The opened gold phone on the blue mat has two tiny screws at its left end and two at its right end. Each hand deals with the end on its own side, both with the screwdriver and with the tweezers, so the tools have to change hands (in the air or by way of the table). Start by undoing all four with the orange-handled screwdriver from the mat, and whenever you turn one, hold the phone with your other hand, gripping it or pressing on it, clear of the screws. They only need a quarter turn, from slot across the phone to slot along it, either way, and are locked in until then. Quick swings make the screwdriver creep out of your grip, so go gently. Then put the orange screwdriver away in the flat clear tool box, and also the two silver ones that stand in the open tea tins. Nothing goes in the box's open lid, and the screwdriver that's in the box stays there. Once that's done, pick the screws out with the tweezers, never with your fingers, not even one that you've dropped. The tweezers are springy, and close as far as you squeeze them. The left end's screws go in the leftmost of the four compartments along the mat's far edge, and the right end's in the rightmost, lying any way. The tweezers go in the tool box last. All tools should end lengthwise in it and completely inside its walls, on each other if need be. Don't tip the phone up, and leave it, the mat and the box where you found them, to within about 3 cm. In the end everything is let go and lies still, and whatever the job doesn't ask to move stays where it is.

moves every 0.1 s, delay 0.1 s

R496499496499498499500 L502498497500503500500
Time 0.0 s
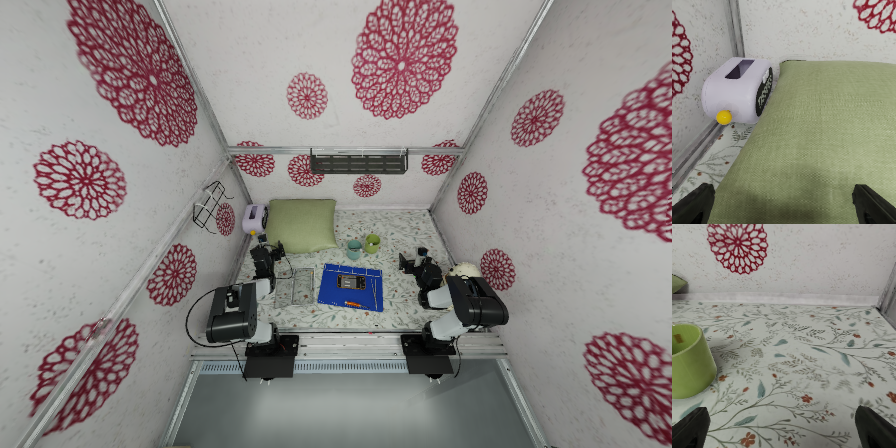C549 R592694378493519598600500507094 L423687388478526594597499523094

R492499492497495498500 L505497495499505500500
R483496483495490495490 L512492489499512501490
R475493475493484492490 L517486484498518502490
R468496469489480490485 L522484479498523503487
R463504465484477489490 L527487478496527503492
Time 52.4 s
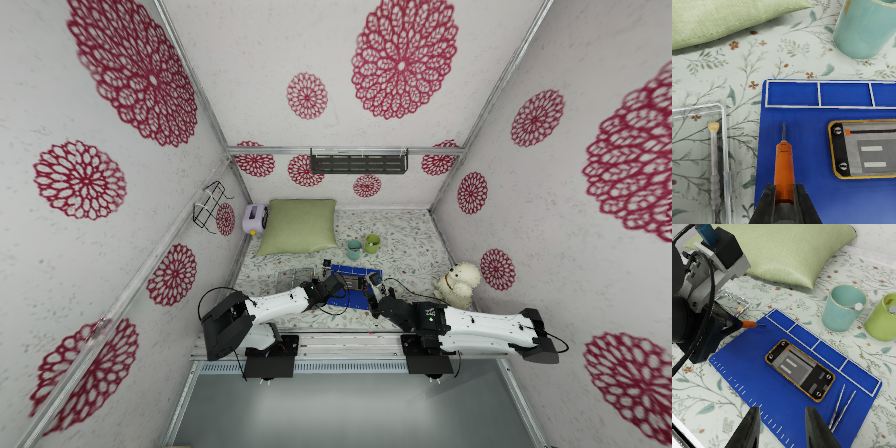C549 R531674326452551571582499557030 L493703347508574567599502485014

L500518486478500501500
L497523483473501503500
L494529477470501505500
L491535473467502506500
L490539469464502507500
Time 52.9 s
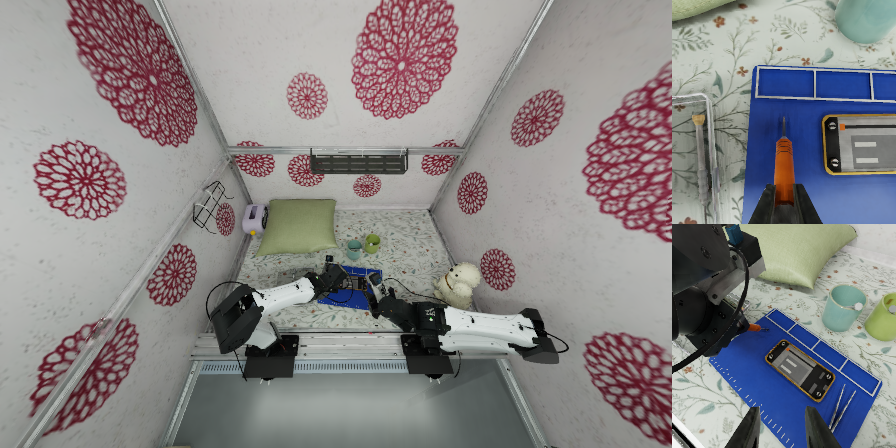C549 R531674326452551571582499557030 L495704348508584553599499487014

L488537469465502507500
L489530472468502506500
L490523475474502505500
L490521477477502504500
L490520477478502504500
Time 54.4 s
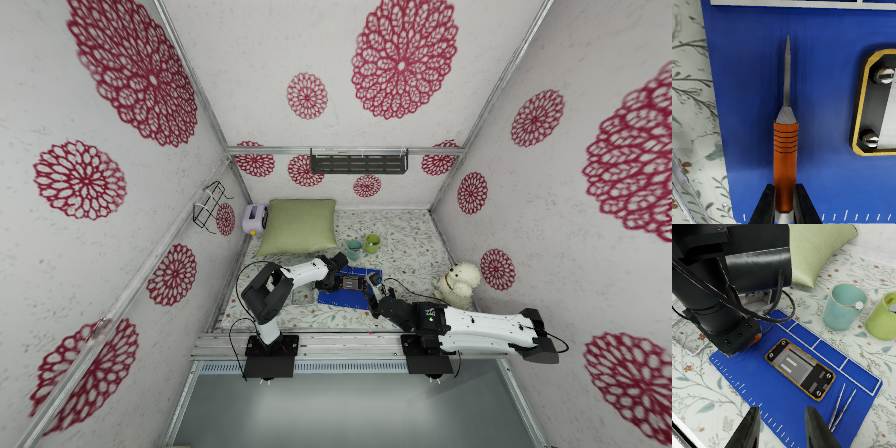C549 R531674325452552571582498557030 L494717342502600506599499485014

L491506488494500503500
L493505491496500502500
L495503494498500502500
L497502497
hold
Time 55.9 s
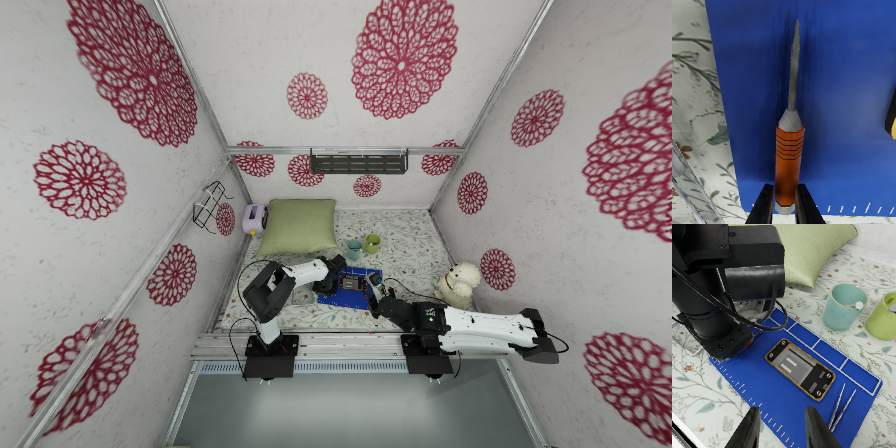C549 R531674325452552571582498557030 L491719337499600498599501485017

L503498503501500499513
L502498503501500499513
L501498502501500499507
L502498502
L501498502
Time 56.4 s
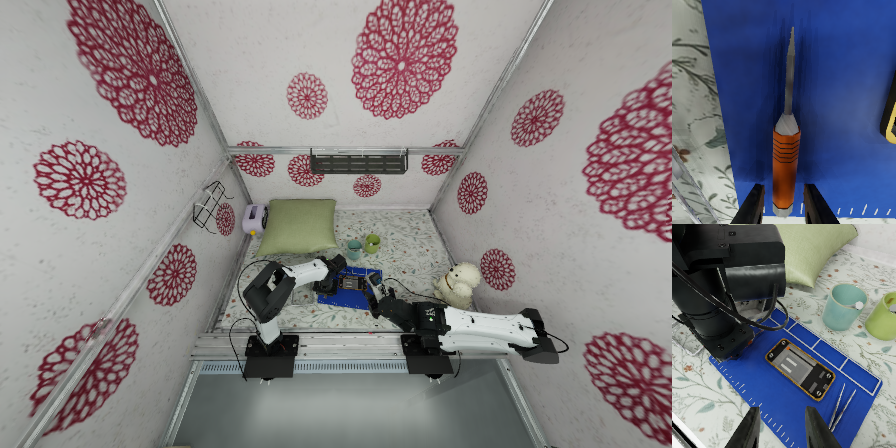C549 R531674325452552571582498557030 L492719338499600499599500485029

L501498501
L501498504
L502498507
L503498514
L503499518
L501502516
L498504511
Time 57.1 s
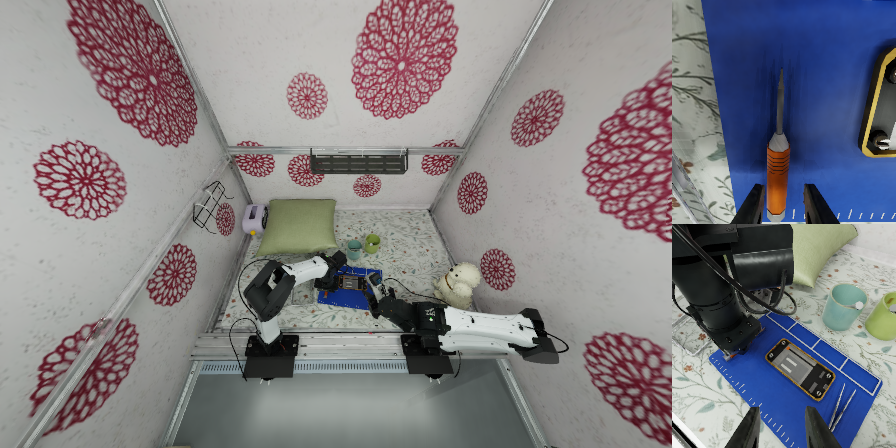C549 R531674325452552571582498557030 L494718342502600501599498486029

L497505507497501502500
L498504507498501502500
L498504507498501502500
L498504505498501502500
L497504505497501502500
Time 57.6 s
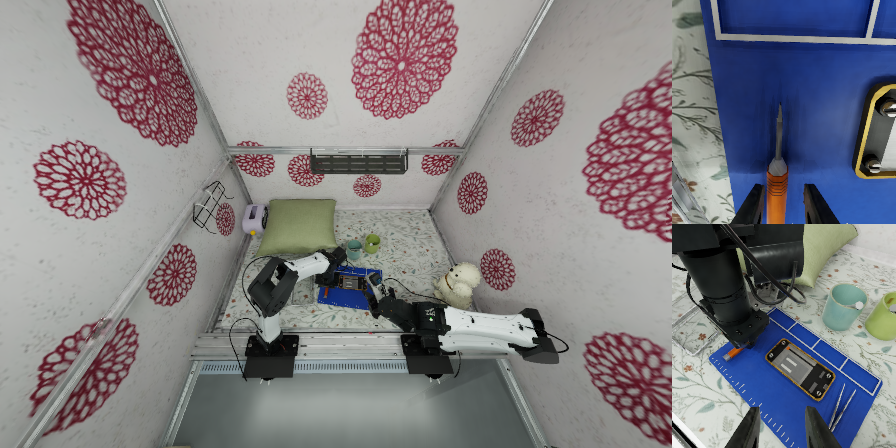C549 R531674325452552571582498557030 L494718346502600501599498486029

L497504506497500503500
L497504504497500503500
L497504501498501502500
L496504498498501502500
L495504497498501502500
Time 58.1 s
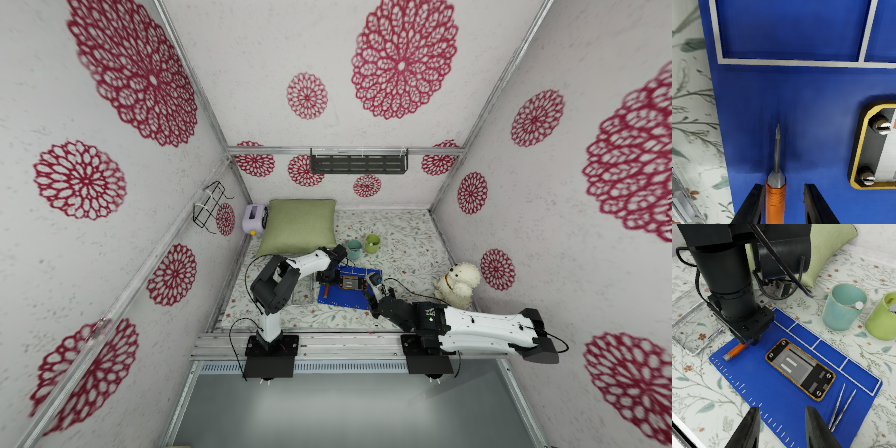C549 R531674325452552571582498557030 L495718349502600501599498486029

L495504497498500502500
L495504497498500502500
L495504497498500502500
L496504497498500502500
L497504498
L498504498
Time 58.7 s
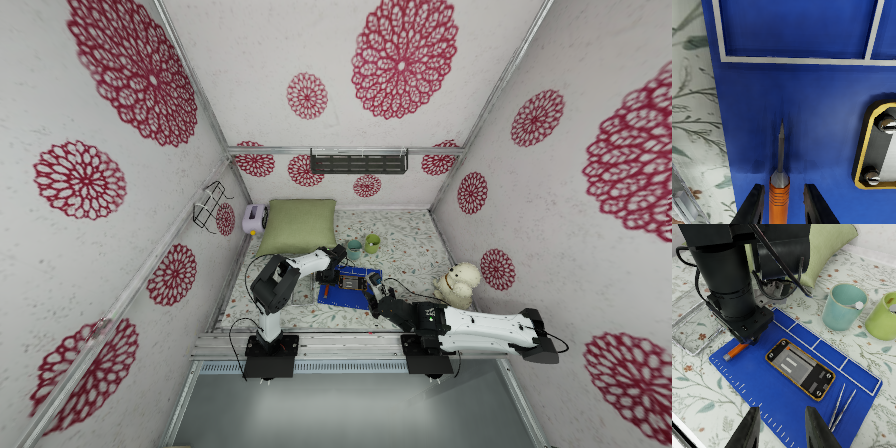C549 R531674325452552571582498557030 L494718349501600500599499485029

L499502499
hold
hold
L500500500500500500471
L500500500500500500471
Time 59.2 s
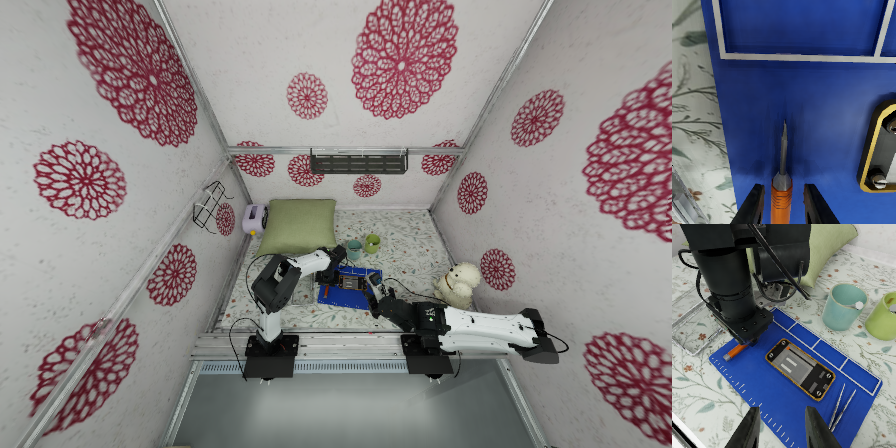C549 R531674325452552571582498557030 L494719348500600499599500485021

L500500499500500500488
L500500500500500500487
L500500500500500500487
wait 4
L500494500
L500489500
L501478499498498500490
L504466501498496499490
L508463501495491497490
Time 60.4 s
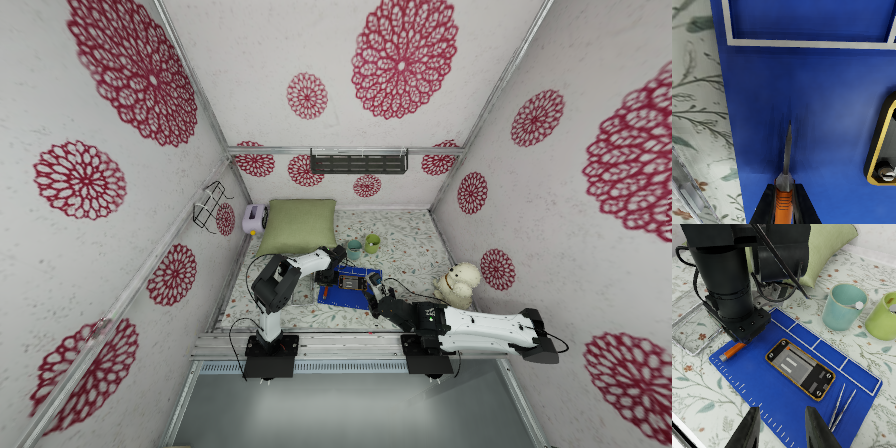C549 R531674325452552571582498557030 L493717347498600497599502486013

L510465498492485495490
L509471492488480495490
L510476488484478495490
L511480487482477495490
L512482486481476495490
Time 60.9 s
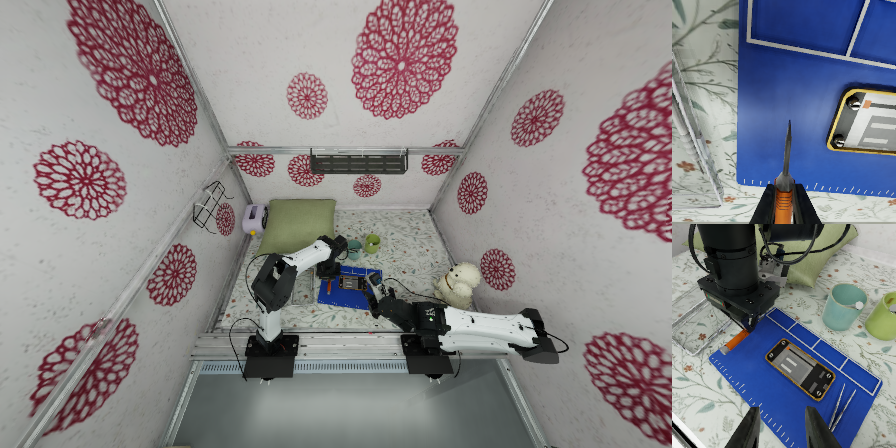C549 R531674325452552571582498557030 L496706348504599487600497505013

L513481486481475495490
L514479486482475495490
R490506502 L514478487482475495490
R480511504 L514478487481475495490
R472515506 L513481488483478495490
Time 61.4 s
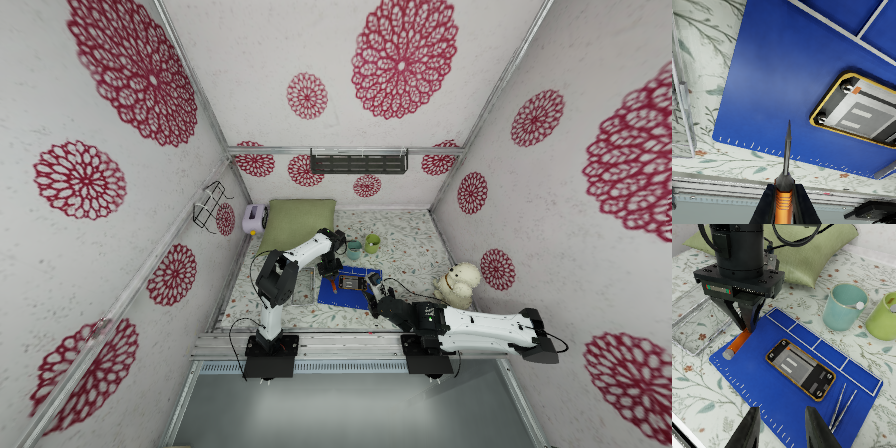C549 R530675326452552571582498557030 L499701345513595472595496531013

R470514506 L512483489485482496490
R472510505501500504500 L510486490488486496490
R476502504501500506500 L510487492490488497490
R480500504501500506500 L508488494492490497490
R484499503501500505500 L507489495493492497490
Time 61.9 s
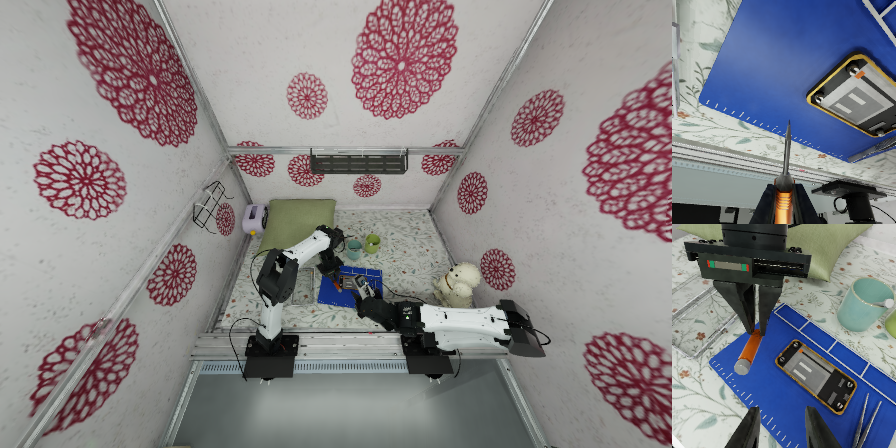C549 R521683328454554570582496557030 L502698343521591463588499547013

R486498503501500504500 L507490497494493497490
R487498502501500504500 L507490497494493497490
R488499502501500503500 L507491497495494497490
R489500502 L506491497495494498490
R489500502 L506491497495494498490
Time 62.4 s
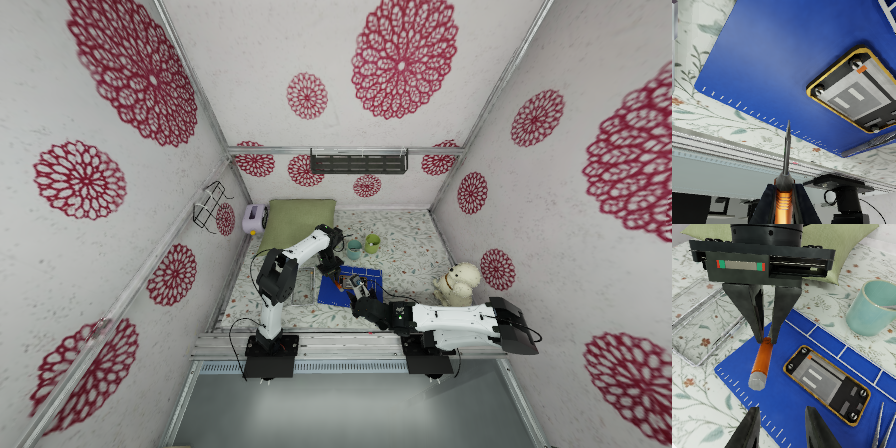C549 R517684329453553571582497557030 L503697342524589461585500552013

R490499502 L506491497495495498490
R493498501 L506491498496496498490
R495497501 L505492498496496498490
R496497501 L505493498497497498490
R497497500 L504493498497497498490
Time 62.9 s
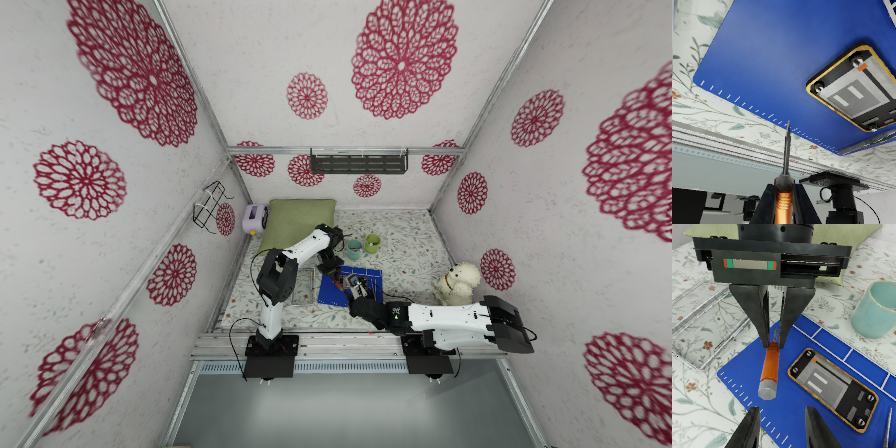C549 R515685329453552571582498557030 L503696342525588460584501554013

R497498500 L504493498497497498490
R498498500 L504494498497498498490
R498498500 L503496498
L501498499
hold
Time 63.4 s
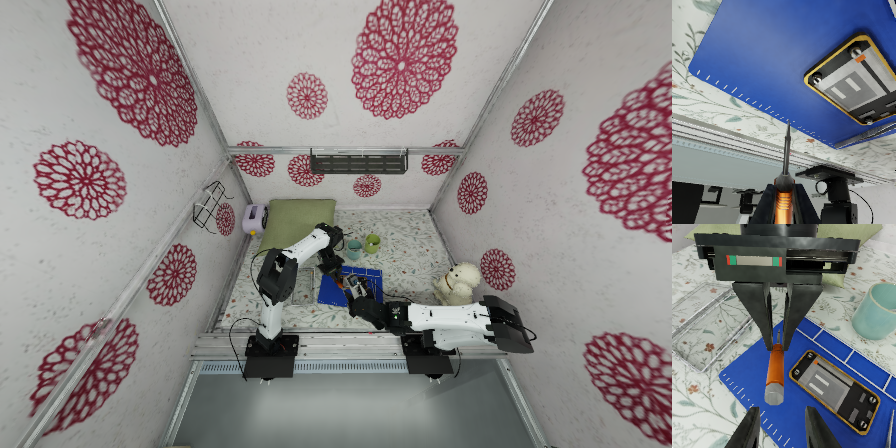C549 R514684329452552571582498557030 L504694342527587458583501556013

hold
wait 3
R499502503
R497503504
R492507509
R488510513
